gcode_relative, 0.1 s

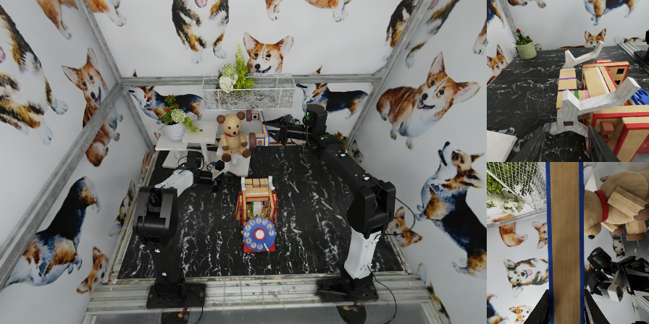R 487 -31 372, 37 92 -11, -26 -1 -97, 31. L 383 99 176, 4 -97 -25, -100 -2 -8, 42. Camera -130 71 884, 65 -2 -76, -3 -100 0

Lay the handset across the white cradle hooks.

T1 G91 G1 X-0.2 Y-0.3 Z-0.1 A0.0 B0.0 C0.0 S0.0
T2 G91 G1 X0.0 Y0.0 Z0.0 A0.0 B0.0 C0.0 S42.6
